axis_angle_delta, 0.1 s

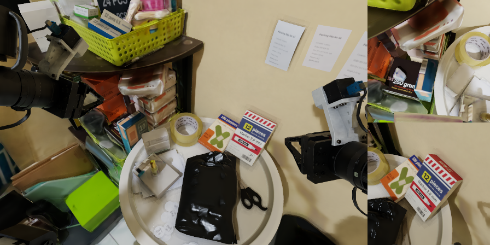R 218 -188 236, 78 23 -58, 28 -96 0, 43. L 276 248 268, 70 -26 -67, -38 -92 -3, 55. Camera -28 12 534, 68 7 -73, 9 -100 -1

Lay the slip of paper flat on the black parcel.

right position: 0.0 0.0 0.0; rotation: -0.60 0.02 0.80 0.1; gripper: 4.4
left position: -0.9 -3.5 -1.5; rotation: -0.22 -0.43 -0.87 3.5; gripper: 5.0
